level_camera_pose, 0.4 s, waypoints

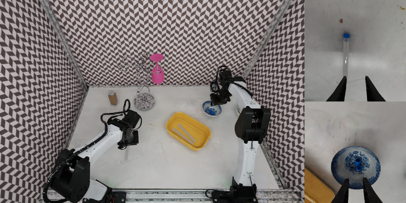R 372 778 602, -7 98 19, 98 3 19, 27. L -125 798 368, 2 98 21, 100 -4 8, 35. Camera 878, -1 78 63, 100 1 0
R593694401493598519598503519027 L469700342502598521600496508035

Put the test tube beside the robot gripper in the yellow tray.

L463706339500599517600500502035
